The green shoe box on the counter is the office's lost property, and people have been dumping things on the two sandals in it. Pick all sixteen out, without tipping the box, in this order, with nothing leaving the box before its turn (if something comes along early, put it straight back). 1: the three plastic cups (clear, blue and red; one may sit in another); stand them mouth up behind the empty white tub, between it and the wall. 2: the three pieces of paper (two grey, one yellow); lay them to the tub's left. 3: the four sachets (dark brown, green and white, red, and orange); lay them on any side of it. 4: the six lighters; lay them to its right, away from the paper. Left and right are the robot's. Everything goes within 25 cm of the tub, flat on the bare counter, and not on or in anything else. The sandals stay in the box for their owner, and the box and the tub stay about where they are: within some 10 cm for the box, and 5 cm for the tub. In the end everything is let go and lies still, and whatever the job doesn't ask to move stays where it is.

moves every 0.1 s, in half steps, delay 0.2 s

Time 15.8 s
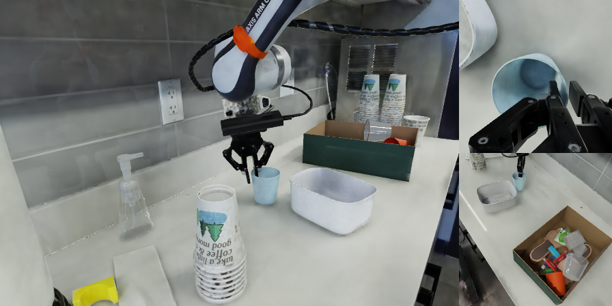C519 R511581420513599498401513491024e571451348

R500498500
hold
hold
hold
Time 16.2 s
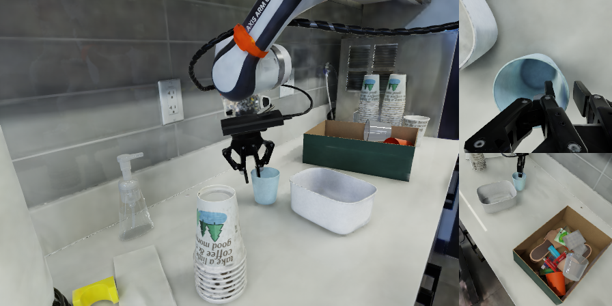C519 R511580420513599498401513491024e572450348

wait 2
R498476500
R494452501
R505420512
R520394522500496498500
R564406558500490500500
R601428589500482504500
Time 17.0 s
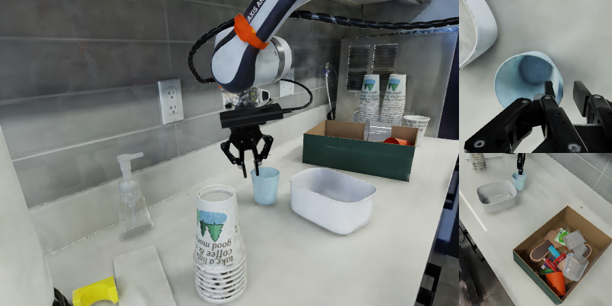C519 R511573421511599498401511491024e575448347

R631456608498476504500
R648474614496474504500
R644480614499474506500
R636480611499474508500
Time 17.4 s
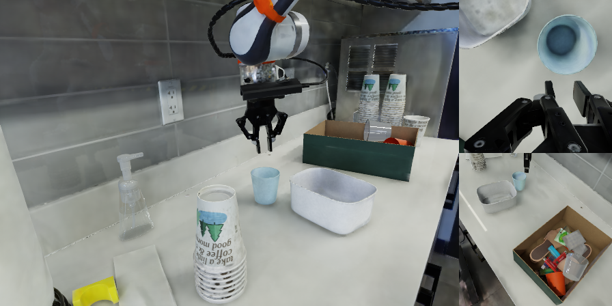C519 R529562438508600499402508483024e584444349

R627480610499474510500
R623480610499472512500
R620480615499474506500
R616482619498474500500
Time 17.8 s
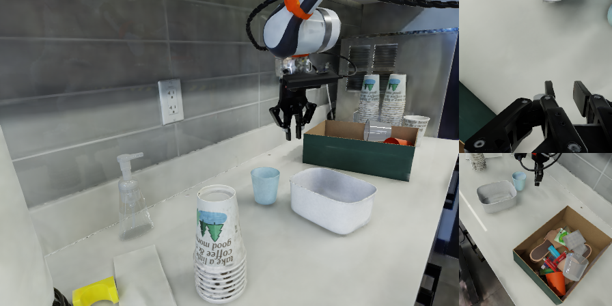C519 R551559454504600500404503472024e590443354

R612486620495474474500
R610494618491476453500
R608500622490476435500
R609506628491476425500
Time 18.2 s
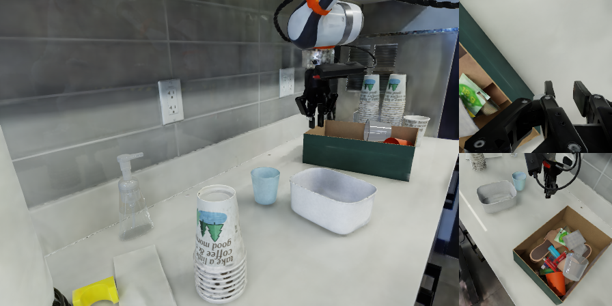C519 R568555466510600499407509464024e592446360

R614508634490478421500
R620508635490478419500
R620504637490478419500
R620500637490478419500
